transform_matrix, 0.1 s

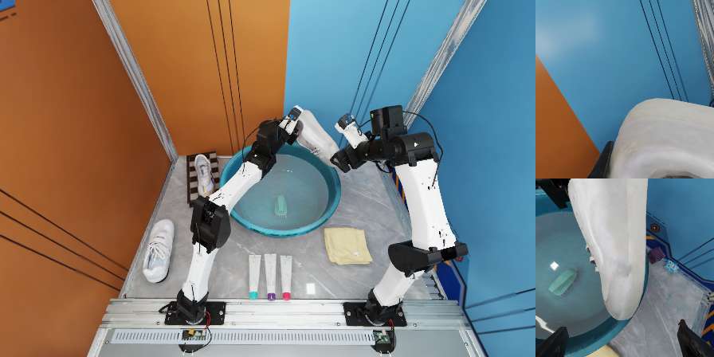R 397 -188 385, 66 28 -70, 55 -82 19, 95. L 570 -41 398, 82 -55 13, -47 -79 -40, 17. Camera -124 57 882, 64 1 -77, 1 -100 0
right matrix: 0.515 0.549 0.658 0.397 0.504 -0.815 0.285 -0.188 0.693 0.185 -0.697 0.385; gripper: 0.095
left matrix: -0.326 -0.467 0.822 0.570 -0.263 -0.791 -0.553 -0.041 0.908 -0.396 0.135 0.398; gripper: 0.017

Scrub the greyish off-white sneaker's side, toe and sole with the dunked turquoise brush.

right matrix: 0.612 0.485 0.625 0.398 0.434 -0.866 0.247 -0.172 0.661 0.120 -0.741 0.358; gripper: 0.096
left matrix: -0.318 -0.511 0.798 0.589 -0.393 -0.695 -0.602 -0.010 0.863 -0.505 0.021 0.389; gripper: 0.000
